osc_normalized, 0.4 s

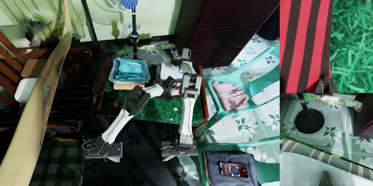R 649 -270 93, 66 17 -73, 26 -96 2, 0. L 379 -241 29, 16 -53 -83, -98 0 -19, 9. Camera -139 17 1029, 48 -2 -88, -3 -100 0

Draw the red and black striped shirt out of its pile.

[-0.001, 0.004, 0.003, 0.004, 0.001, 0.001, 1.00, -0.430, 0.032, -0.008, 0.008, 0.000, -0.009, 1.00]
